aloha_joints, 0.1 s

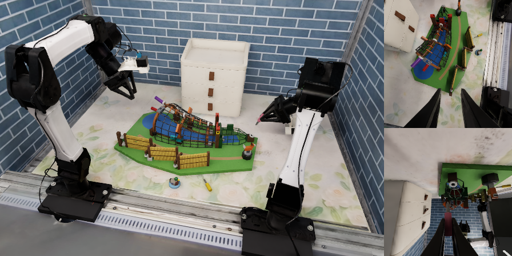R joints -12 119 91 -74 -51 73, 377 -258 125, 5 79 -61, -100 5 -2, 12. L joints -7 83 86 -84 29 72, 251 196 249, 7 -49 -87, -99 -16 1, 37. Camera -467 -153 704, 77 15 -62, 20 -98 0
[-0.128, 1.455, 1.504, -1.472, 0.499, 1.255, 0.40, -0.216, 2.078, 1.591, -1.294, -0.886, 1.268, 0.13]

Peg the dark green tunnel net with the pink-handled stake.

[-0.128, 1.455, 1.504, -1.472, 0.499, 1.255, 0.40, -0.191, 2.085, 1.509, -1.187, -0.848, 1.404, 0.00]
